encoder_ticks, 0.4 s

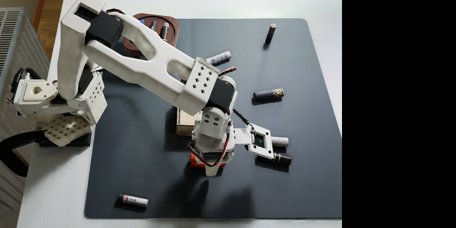R joints 22 20 5 65 -65, 206 -87 23, 3 2 -100, -1 100 2, 27. Camera 150 -281 476, 0 52 -85, 100 -1 0
2295,2280,2110,2786,1307,27

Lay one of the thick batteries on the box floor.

2218,2238,1965,2945,1256,27
